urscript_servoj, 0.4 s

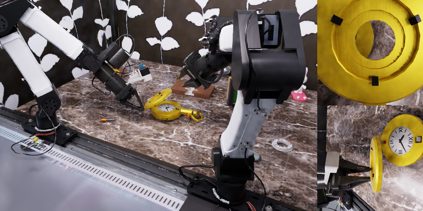R joints 29 67 48 -30 -34 40, 224 -73 183, 20 76 -62, 12 -65 -75, 25. L joints -37 71 26 -4 23 1, 197 70 64, 23 -67 -71, -76 -58 30, 21. Camera -500 -400 527, 76 44 -48, 49 -87 -1
servoj([0.5024, 1.1737, 0.8423, -0.5265, -0.5987, 0.6904]) # right
rq_move(187) # right
servoj([-0.6462, 1.2410, 0.4580, -0.0724, 0.3949, 0.0109]) # left
rq_move(199) # left

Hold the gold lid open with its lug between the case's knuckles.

rq_move(186) # right
servoj([-0.6675, 1.2690, 0.5054, 0.0094, 0.4496, 0.0478]) # left
rq_move(237) # left
